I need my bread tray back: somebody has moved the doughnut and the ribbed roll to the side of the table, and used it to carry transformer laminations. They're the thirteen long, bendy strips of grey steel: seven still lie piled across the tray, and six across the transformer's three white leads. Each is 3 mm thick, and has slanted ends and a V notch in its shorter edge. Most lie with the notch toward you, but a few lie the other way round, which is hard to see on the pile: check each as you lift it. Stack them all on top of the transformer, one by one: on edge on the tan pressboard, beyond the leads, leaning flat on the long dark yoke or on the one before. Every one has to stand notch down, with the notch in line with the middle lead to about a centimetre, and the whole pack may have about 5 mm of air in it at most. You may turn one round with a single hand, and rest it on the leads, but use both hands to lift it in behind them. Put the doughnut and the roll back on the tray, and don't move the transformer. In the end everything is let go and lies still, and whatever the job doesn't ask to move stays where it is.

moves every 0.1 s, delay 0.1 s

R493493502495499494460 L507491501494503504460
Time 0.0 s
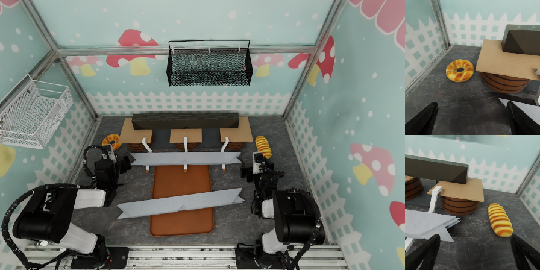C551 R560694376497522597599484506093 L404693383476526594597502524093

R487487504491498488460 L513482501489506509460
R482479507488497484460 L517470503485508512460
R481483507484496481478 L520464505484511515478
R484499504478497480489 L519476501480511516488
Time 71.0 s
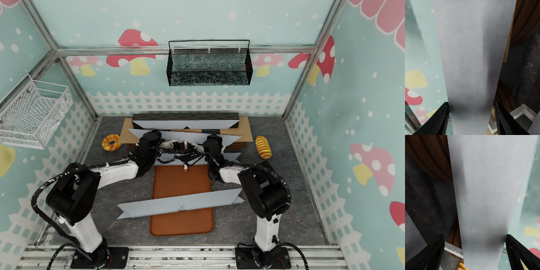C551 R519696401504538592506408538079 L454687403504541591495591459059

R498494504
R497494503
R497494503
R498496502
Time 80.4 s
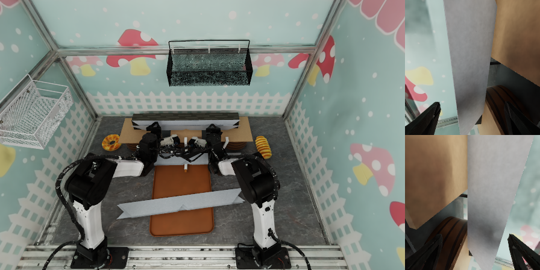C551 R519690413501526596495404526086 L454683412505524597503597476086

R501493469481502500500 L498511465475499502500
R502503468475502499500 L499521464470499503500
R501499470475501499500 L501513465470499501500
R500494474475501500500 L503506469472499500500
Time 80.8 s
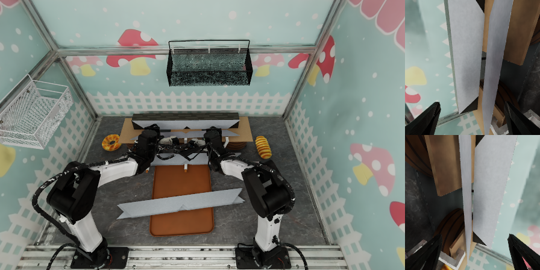C551 R520691405503543590495410543086 L453684405504542590502590457086

R499496474475500500500 L503508469471499500500
R499499473473499500500 L503512468470500501500
R500501472473499500500 L503515467468500501500
R501501473472499500500 L502516467468501501500
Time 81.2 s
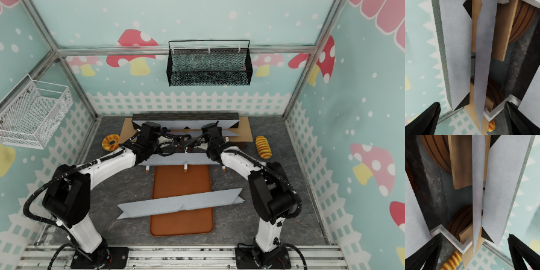C551 R519689399504563578495422563086 L455682400504561579504579438086

R501503473472499500500 L501520467467501502500
R502509474470499499500 L500528466465501503500
R504517473468500498500 L497533466463501503500
R505520472468500497500 L495532465464501503500
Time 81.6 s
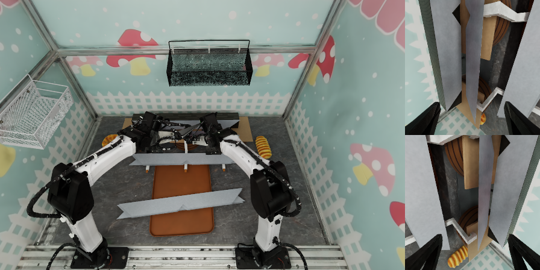C551 R518685395502578562496438578086 L457680396506577563505563422086

R505519470468500497500 L494529465464501503500
R504515473476499498500 L492525469472501503500
R504513475477499498500 L493524471473501503500
R505512475477499498500 L493523470473501503500
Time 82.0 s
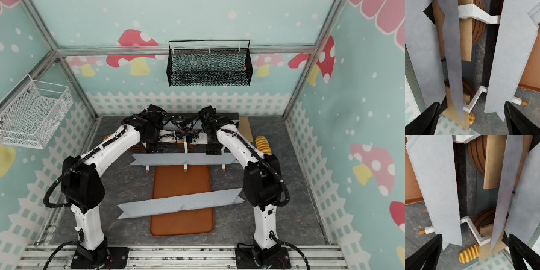C551 R518688391504591542495458591086 L458683392506590543505543410086

R503510481479500499500 L494520475475501502500
R504511479478500499500 L493522474474500502500
R504512477476500498500 L492522472472501502500
R503511478477499498500 L494520473474501502500
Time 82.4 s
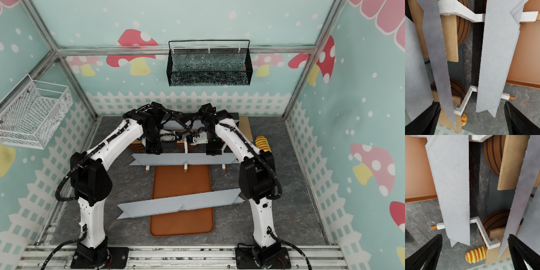C551 R518690389504596527495473596086 L458685391507596528505528404086

R504509479482499498500 L494518473478501502500
R505507478486499498500 L493515473483501503500
R505503480490499499500 L494511476487501503500
R503501485493499500500 L495510481489501502500
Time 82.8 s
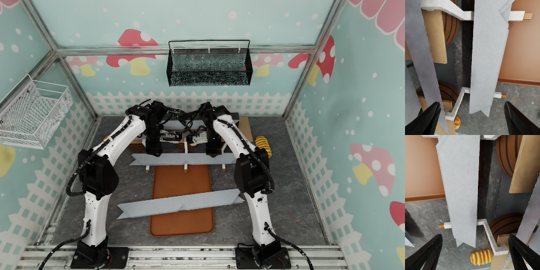C551 R518692387505599516496484599086 L457688389507598517505516401086

R502501488494499500500 L496510483490501502500
R503501489494499499500 L496509486492501502500
R503501491495499499500 L497507490494501502500
R501501494497499500500 L497504494496501501500
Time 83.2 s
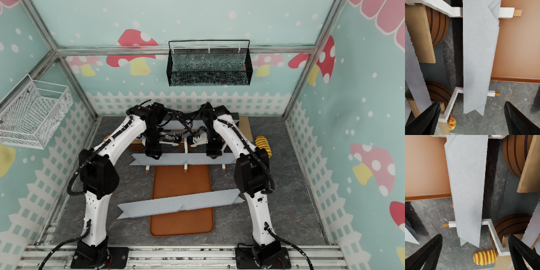C551 R519692385505599512496488599086 L457689385506599510505510401086

R500502497 L498503497
R500502499
hold
hold
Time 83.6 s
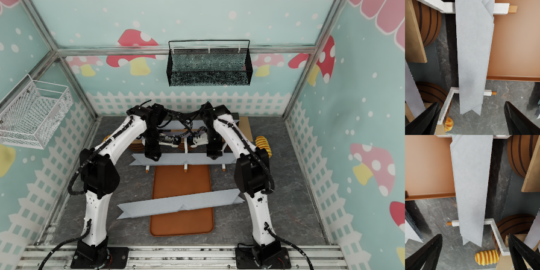C551 R519691384504599511495490599086 L456690384505600507505507400086

hold
hold
hold
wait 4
R500501498508500500460 L499500499509500500460
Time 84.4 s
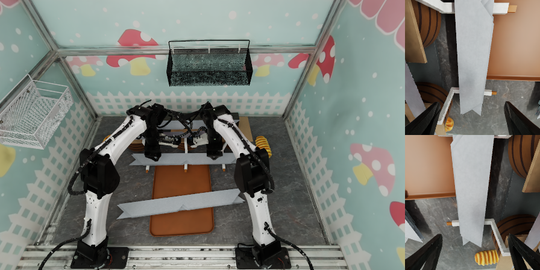C551 R519692384504599510495490599086 L456690384505600507504507400086

R500501495517501500460 L497500497517500501460
R500497495525501500460 L496498495524500501460
R494480507534501503460 L498484505533500499460
R488474519539501505470 L504479515538500498469
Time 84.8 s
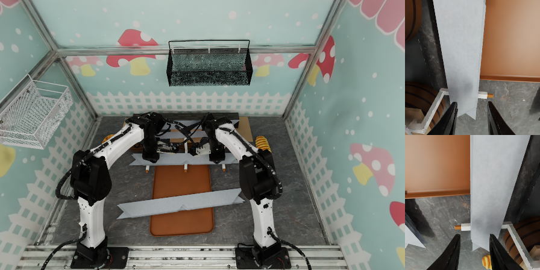C551 R523700376508599514494487599026 L453697379502599513503513401027

R488479524540502505490 L505483519538500498489
R491486531533503504500 L505489528531499498500
R491486537526503504500 L504491534524498498500
R491482541521503504500 L504488537520498498500
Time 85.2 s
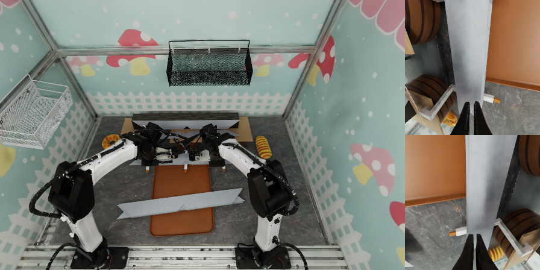C551 R522701378506592539493462592003 L453697380503592538501538407003

R493484535517502504500 L503492530515499499500
R495490528513501502500 L501498522511499500500
R496492524511501501500 L499502518508499500500
R498492522510502501500 L497503516506498501500
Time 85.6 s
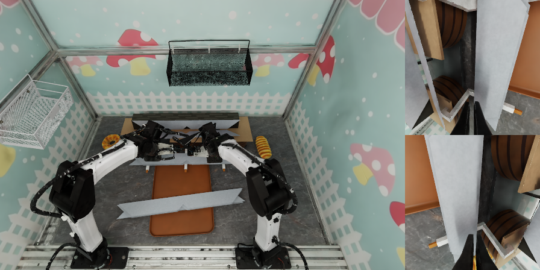C551 R519700385503587549494451587003 L455695387506587549502549413003

R498492521509502501500 L497503514506498501500
R499492521509502501500 L497503514506498501500
R499491520509502501500 L498500513506499500500
R498489517508501501500 L498499511506499500500
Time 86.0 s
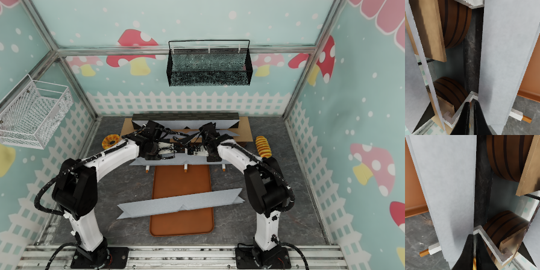C551 R519702388503586551494449586003 L455696390505586551502551414003

R498487515508501501500 L498499508505499500500
R498486513507501501500 L499499506504499500500
R498486513507502501500 L499500504503498501500
R498487512507502501500 L499500504503498501500
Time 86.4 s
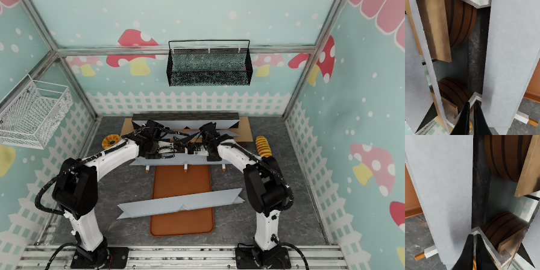C551 R519702389503586552494449586003 L455696392506585552502552415003

R498487512507502501500 L499500504503498501500
R498487511506501501500 L499499503503499500500
R498489509505501501500
R498492505503501501500
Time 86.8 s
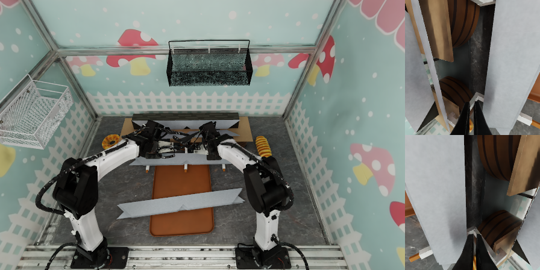C551 R519701391504584555495445584003 L454696393505584554502554416003

R499496502 L500498500
L501497500
L500498500
hold
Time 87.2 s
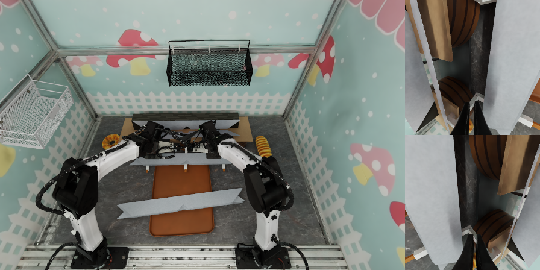C551 R519699393504582557495444582003 L454697393504584554502554416003

hold
hold
hold
L501498499
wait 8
R500500505 L500498505
R500500511 L499499511
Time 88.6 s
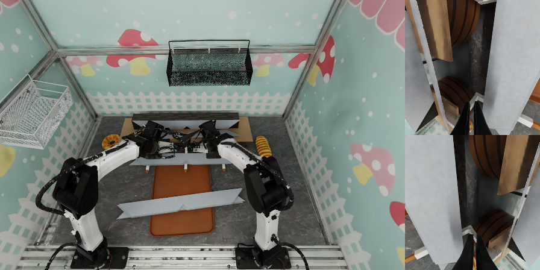C551 R519699392504583556496444583003 L454697393504584554502554416003

R499500516 L500499516
R501506518 L500498522
R502510516 L500503524
R502511515498498498500 L500509521498501502500
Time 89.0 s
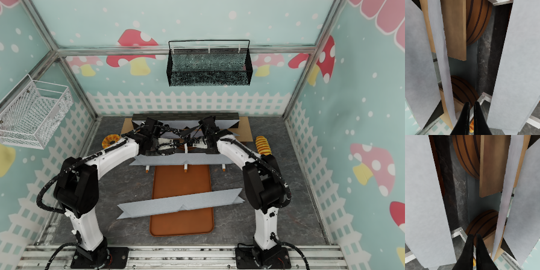C551 R518697398504581558498442581003 L454694397505582557504557418003

R501509513498498498500 L500512518497501502500
R501508512498498499500 L500510516497502502500
R501508511498498499500 L500508515497502502500
R501508506498498499500 L500508511497502502500
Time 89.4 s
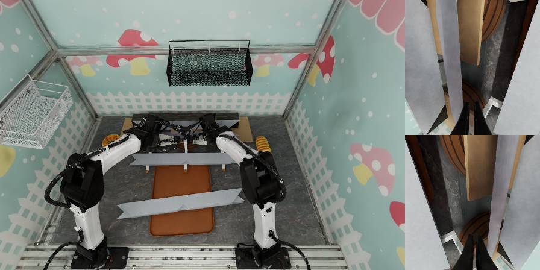C551 R518697403504581559498441581003 L454694402504582557505557418003

R501509505497498499500 L500509510497502501500
R500509506497498499500 L500510510497502501500
R500509508498498499500 L500510512497502501500
R501509508498498499500 L500509513497502502500
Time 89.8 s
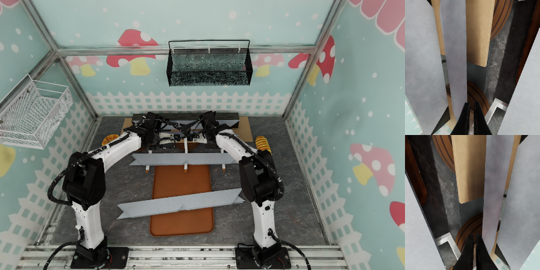C551 R518697405504581558498442581003 L454694404504582557505557418003

R502510504498498499500 L501509510497502502500
R501509503498498499500 L501509507497502502500
R501508501498498499500 L500510504497502501500
R501508501498498499500 L500510504497501501500
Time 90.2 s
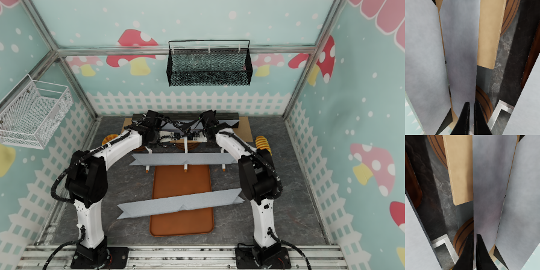C551 R518697406505581558497442581003 L454694406504582557504557418003

R501508501498498499500 L500510504498501501500
R501509501 L500510504498501501500
R501508500 L500509503
R500505500 L500505502
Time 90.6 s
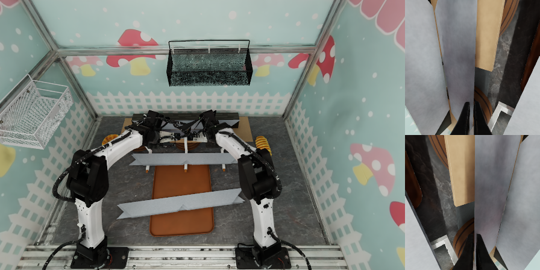C551 R519699407504582557496443582003 L454696406504583555504555417003

hold
L501498501
hold
hold
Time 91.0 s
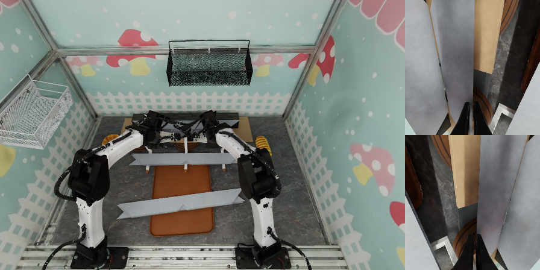C551 R519699407504582557495443582003 L454696407504583555503555417003

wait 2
R501495487503500500500 L500495487502500501500
R501491476505500500500 L500491476505500501500
R501487468506500500500 L500487469506500501500
R499481478507501501500 L500485473505500500500
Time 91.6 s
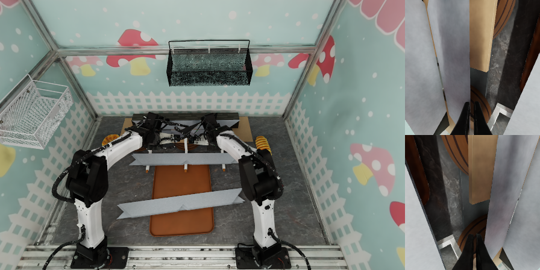C551 R520701402505583556495444583003 L453698404504583555502555417003

R495473487510501502500 L503478483508499499500
R497475489511502503500 L502478487510498498500
R501480485509502502500 L500480485509498499500
R500482486508502502500 L502480486508498498500
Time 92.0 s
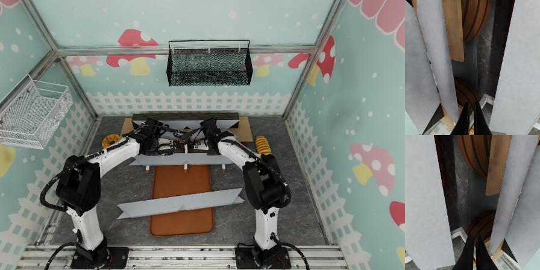C551 R520699396504581559494441581003 L453696397504582557501557418003

R499481490508502502500 L502480490508498498500
R499482492507502502500 L501482491508498498500
R499483491507502501500 L500484490507498499500
R500484490507502501500 L500485490507498499500
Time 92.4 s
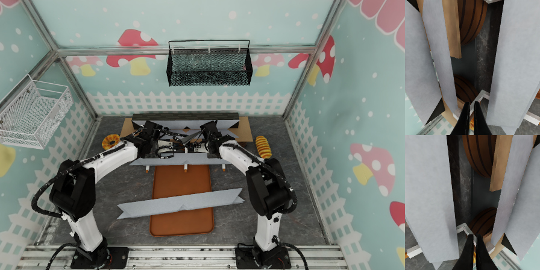C551 R520697393503579562494439579003 L453694393504580559500559419003

R500485490507502502500 L501484490507498498500
R500485493506502502500 L501485493507498498500
R500486497506503502500 L501486496506498498500
R499487498505502502500 L500487498506498498500
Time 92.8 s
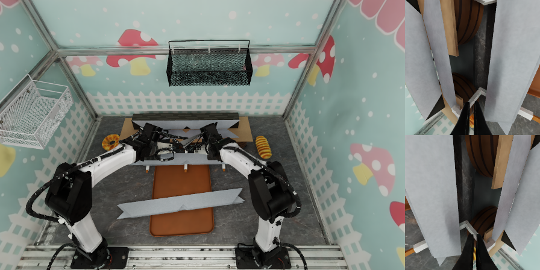C551 R520696391504578563494437578003 L454693391504579561500561421003

R499488498505502502500 L500489498505498498500
R499488497504502502500 L500489497505498498500
R499489497504502501500 L500489497505498498500
R499490498504502501500 L500489498504498499500
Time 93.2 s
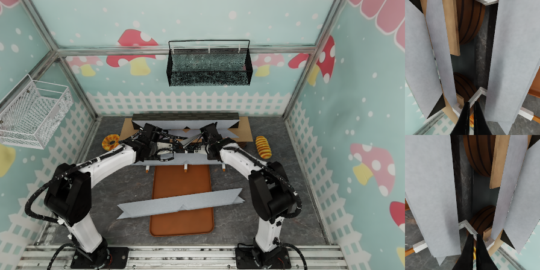C551 R520695391504577564494436577003 L453692391504578562501562422003

R500494499503501501500 L501492500503499499500
R501498500 L500497501
hold
hold
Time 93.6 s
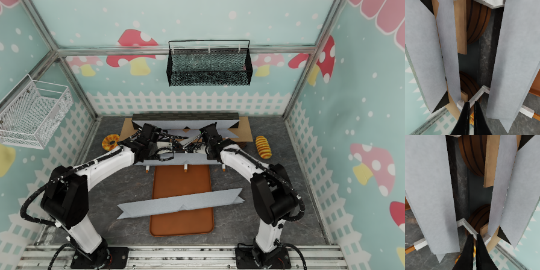C551 R519693391504575566496434575003 L454689391504576565503565424003

hold
hold
R501483499503500500540 L499484498503500500540
R500466499507500500540 L497467496507500500540
R500467501514500500540 L497469499514500501540
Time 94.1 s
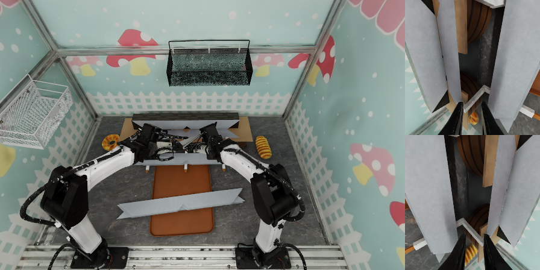C551 R519691391504574567496433574032 L454688391504575566503566425031

R499477503519500500536 L498480501519500501536
R499493507522499499526 L499497506521500503527
R499502513523499499508 L501502514523501503509
R496497520526499500500 L503495521526501502500
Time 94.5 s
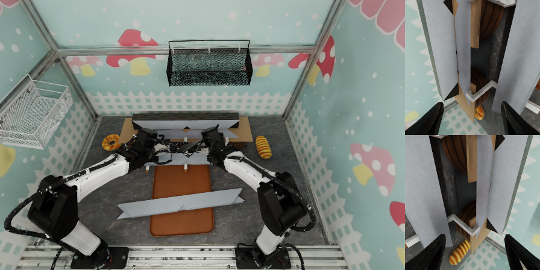C551 R520687390504562578497422563077 L452685389503564577503576436077

R494488524530499501500 L504487525530501500500
R492486527531499502500 L506486528531501499500
R492491528531499501500 L506491529530501500500
R494498527525500501500 L506498528525500500500
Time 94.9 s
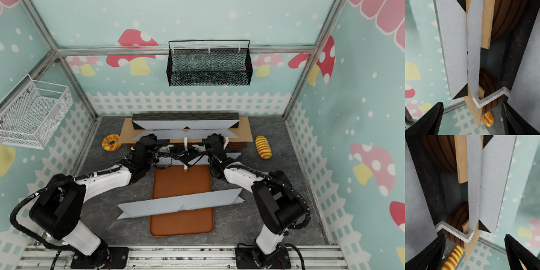C551 R520689395504542590496410543077 L452686393503544590502590456077

R495498524521500501500 L504499525520500500500
R496494521517500501500 L503496522517500500500
R497494518515500501500 L502496518514500499500
R498498514511499500500 L500500515511500500500
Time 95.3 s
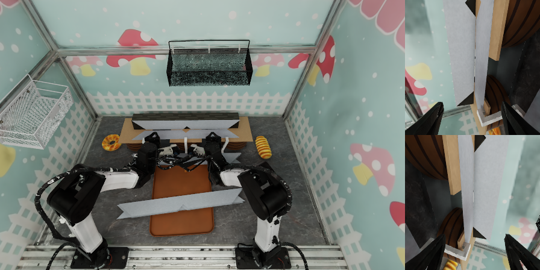C551 R518692401503527596496404527077 L454688399504529596501596471077

R500502513509500500500 L497504513508500501500
R501504512507500500500 L497507512507500501500
R501505511507500500500 L498509511506500501500
R501506511506500499500 L499510510505500501500
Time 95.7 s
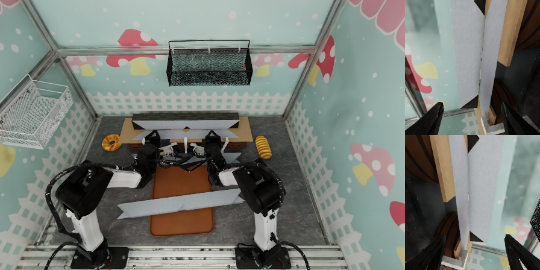C551 R518692404502520598497402520077 L454688402504521598502598479077

R501503509505500499500 L499508508503500501500
R501501507504500499500 L499505507
R501499506503500500500 L499503506
R500500506 L499504506
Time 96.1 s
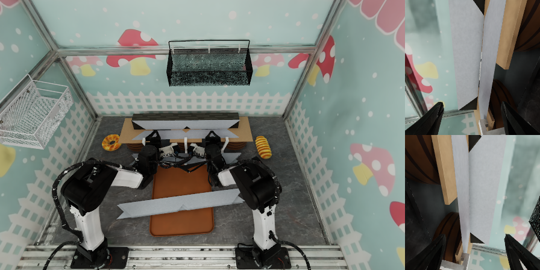C551 R518693405502516599497401516077 L454689403504518598502598482077

R501502505 L499505506
R501502505 L498506505
R500501505 L499505505
R499500504 L500501504
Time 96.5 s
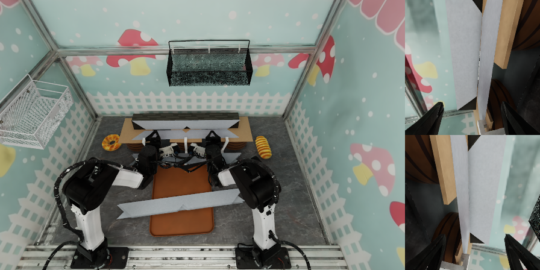C551 R518694406503516599497401516077 L453691403503519598501598481077

R498497503 L502497503
R498496502 L503495502
R499497501 L502496502
hold
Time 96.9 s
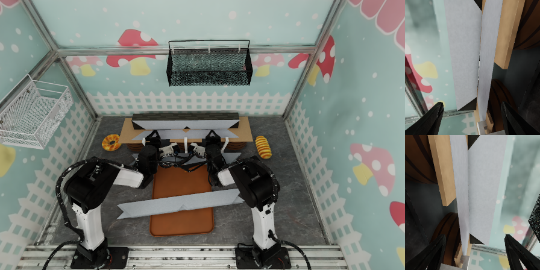C551 R518694406503515599497401515077 L453690404503518598501598482077

hold
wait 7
R499500515 L500501515
R499500530 L500502529
R499503530 L499503529
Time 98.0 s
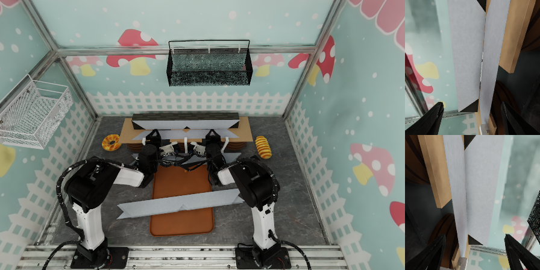C551 R518692409503513599498401513077 L454689407503516599502599484077

R500500516497499498500 L497498516
R499495502496499497500 L499490503497501502500
R498486502497499498500 L501483503498502502500
R498476505 L500473505
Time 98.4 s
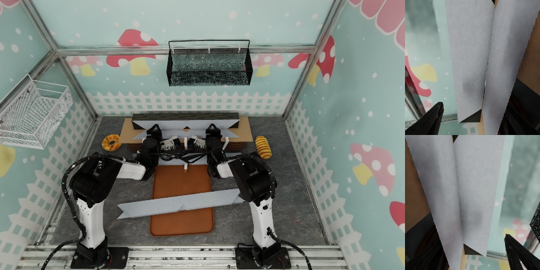C551 R519692416504515599497401515077 L453690413503519598501598481077

R498470509 L499466510
R499470512 L497464512
R500475514 L497470514
R501480513 L497476512
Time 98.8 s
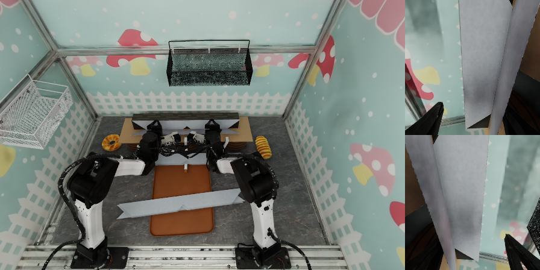C551 R518686419503515599497401515077 L454684417504518598501598482077

R501485509 L497480509
R500491507 L497486507
R499496507 L498491507
R499498508 L498493507
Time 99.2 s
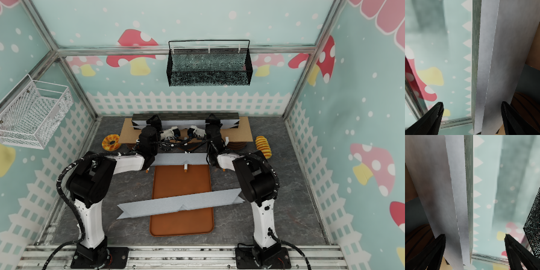C551 R518682423503514599498401514077 L453680421504517598501599483077

R499501506 L498495506
R500508506497499498500 L498501506
R499513506496499498500 L498505507
R499514507496499498500 L499507507
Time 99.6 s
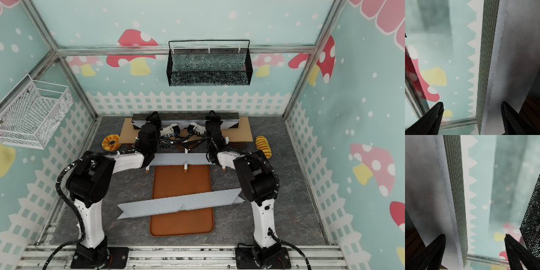C551 R518679425503512599498401512077 L453677423504515599502599485077

R499512505497500498500 L498507505
R499510502497500498500 L498506502
R499509501 L498505501
R499508500 L499504501
